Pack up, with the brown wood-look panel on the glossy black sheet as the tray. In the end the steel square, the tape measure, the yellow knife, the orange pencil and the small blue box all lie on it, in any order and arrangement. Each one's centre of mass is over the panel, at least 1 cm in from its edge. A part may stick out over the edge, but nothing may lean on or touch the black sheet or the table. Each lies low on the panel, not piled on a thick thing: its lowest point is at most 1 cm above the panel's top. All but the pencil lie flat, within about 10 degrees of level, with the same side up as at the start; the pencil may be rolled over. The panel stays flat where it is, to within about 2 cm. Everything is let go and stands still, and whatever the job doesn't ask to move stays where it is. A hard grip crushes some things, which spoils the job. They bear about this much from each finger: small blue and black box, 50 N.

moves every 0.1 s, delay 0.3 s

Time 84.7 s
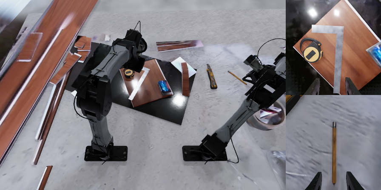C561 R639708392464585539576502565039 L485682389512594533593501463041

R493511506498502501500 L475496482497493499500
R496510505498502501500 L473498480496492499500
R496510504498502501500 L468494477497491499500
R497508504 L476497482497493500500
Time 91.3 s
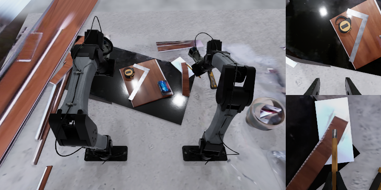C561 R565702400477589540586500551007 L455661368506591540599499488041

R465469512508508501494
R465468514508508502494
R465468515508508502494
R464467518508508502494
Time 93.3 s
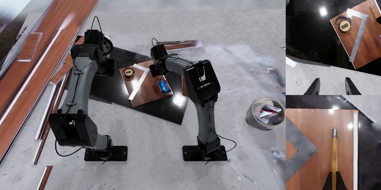C561 R514711406485589544594499534007 L455661368506591540599499488041

R498494514504501502494
R498496513503501502494
R498498513503500502494
R498499513503500502494
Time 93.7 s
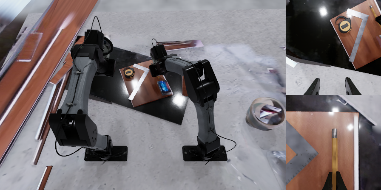C561 R513712407484588545594499534007 L455661368506591540599499488041

R498498513503500502494
R499499512
R499499511
R499499511
R499499511
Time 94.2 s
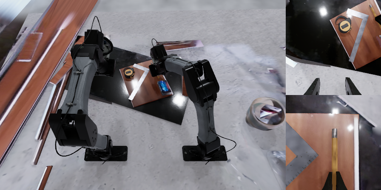C561 R513712408484588546594499534007 L455661368506591540599499488041

R499499511
R499499511
R499499511
R499498511502500501518
R499497511502500501518
R498486512505500503513
R494475512507499505500
R498455511508500506500
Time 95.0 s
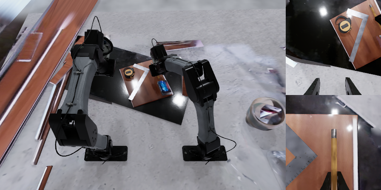C561 R514712408486587547594498533017 L455661368506591540599499488041

R502436508509500506500
R514434505507502505500
R524432506508503506500
R534442507506503505500
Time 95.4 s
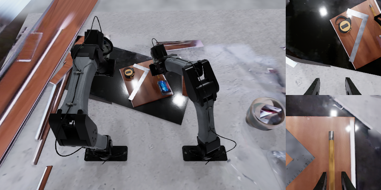C561 R514711408486587547595497532024 L455661368506591540599499488041

R542454505504504504500
R543465502502503503536
R541469499501501502536
R540471497501500502517
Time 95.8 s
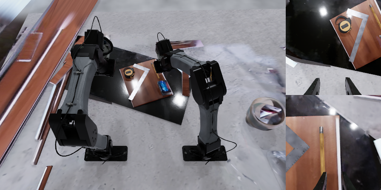C561 R522703407488588545596499528024 L455661368506591540599499488041

R540470498502500502500
R541470498502500502500
R541470498502500502500
R541471498502500501500
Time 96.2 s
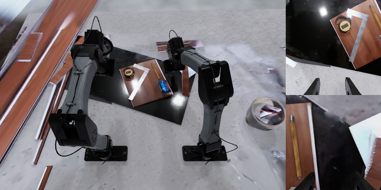C561 R536703404492592538597499523060 L455661368506591540599499488041

R541472498502500501500
R541472499503500501500
R541470500503500501500
R542470501503500501500
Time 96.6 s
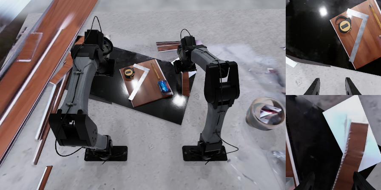C561 R551703401494595531598500518060 L455661368506591540599499488041

R542468504504500501500
R542467508506500501500
R542469508505500501500
R543474506504500500500
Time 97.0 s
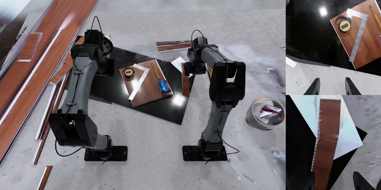C561 R564704396497598522599500514060 L455661368506591540599499488041

R543477507503500500500
R530481509504499500500
R527484509504499500500
R526484508504498500500
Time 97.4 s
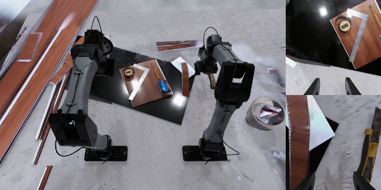C561 R578701394498598518600500510060 L455661368506591540599499488041

R528483508504499500500
R524483509504499500500
R520483510505499500500
R517483511505499500500
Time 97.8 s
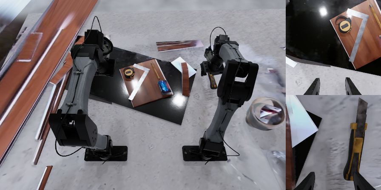C561 R586702393498599514600501508060 L455661368506591540599499488041

R518484510505499500500
R517485510506499500500
R516485509506499500500
R513484510506499500500
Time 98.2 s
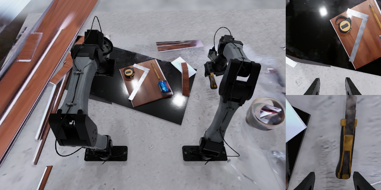C561 R590703392498599511600501507060 L455661368506591540599499488041

R512486511506499500500
R512487511506500500500
R512486511506500499500
R511484511506500499500
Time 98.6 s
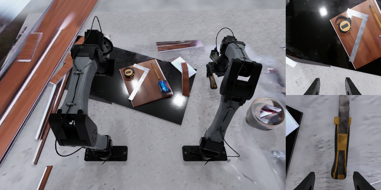C561 R593704392498600510600501507060 L455661368506591540599499488041

R510483512507499499500
R510482512507499499500
R510482512507499499500
R510482512507499499500
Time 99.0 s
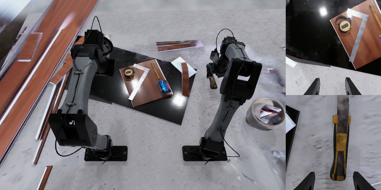C561 R593706392498600509600502507060 L455661368506591540599499488041

R508485509506500500500
R503489506504499500500
R500492504503499500500
R499493504
R499494502
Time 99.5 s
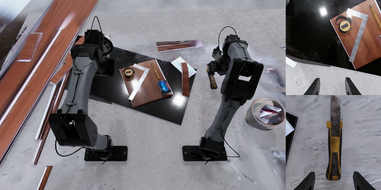C561 R596703394499599512600500507060 L455661368506591540599499488041

R499494502
R499495501
R500495501
R500495501
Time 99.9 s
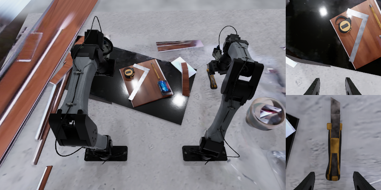C561 R596703394498599513600501508060 L455661368506591540599499488041

R500495501
R500496501
R500498501
hold
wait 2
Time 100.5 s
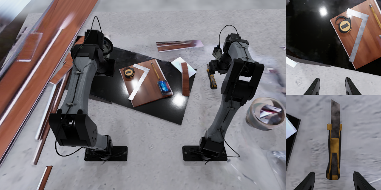C561 R596702394498599514600501508060 L455661368506591540599499488041

R500509503
R500519505
R500527504
R498535499495501502500
R496541493493501503500
R495543490491501503500
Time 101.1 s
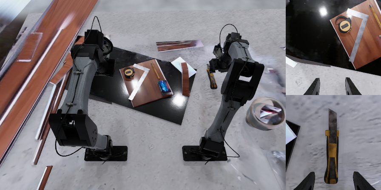C561 R597701398500598520600498508060 L455661368506591540599499488041

R494542488490501504500
R494539488491501503500
R494536488491501503500
R494536487491501503500
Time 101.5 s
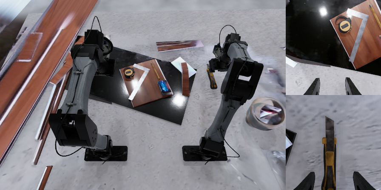C561 R598704400501598522600497507060 L455661368506591540599499488041

R494537488491501503500
R493539488491501503500
R493539487491501503500
R493536486491501503500
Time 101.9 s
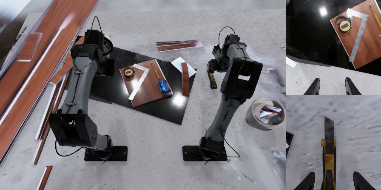C561 R598706401501598522600497507060 L455661368506591540599499488041

R493533485491501503500
R493531485491501503500
R492531486491501503500
R493530486491501503500
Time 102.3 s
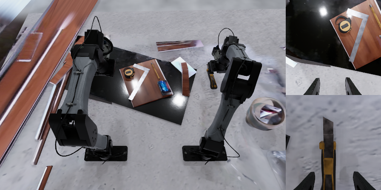C561 R598708401501598522600497507060 L455661368506591540599499488041

R493530486491501503500
R494526488493501503500
R496515492496501502500
R498504498
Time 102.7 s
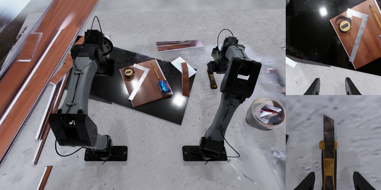C561 R598711400500598520600498507060 L455661368506591540599499488041

hold
hold
hold
hold
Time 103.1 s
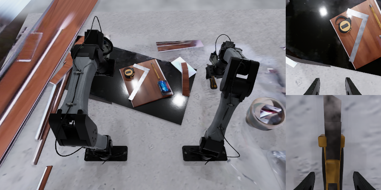C561 R596716397498599514600501506060 L455661368506591540599499488041

R500499501500500500460
R500499501500500500460
R500499501500500500477
R501499501500500500487
R501499501500500500487
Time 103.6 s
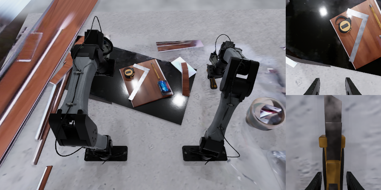C561 R596716398498599514600501506035 L455661368506591540599499488041

R501499501500500500487
R502487503503500499490
R503475506506500498490
R500455505507501497490
R497434504508501497490
R486429505510502496490
R476434508512503495490
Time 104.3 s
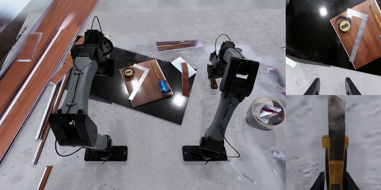C561 R596716397498599514600501506031 L455661368506591540599499488041

R480453504508503496490
R476470497504504497490
R475479493503505498490
R470481490503506497490
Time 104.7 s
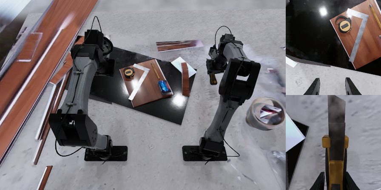C561 R589702397498598517600501506031 L455661368506591540599499488041

R464481489503506497490
R463484490503506497490
R465485490504507497490
R467486490504508497490
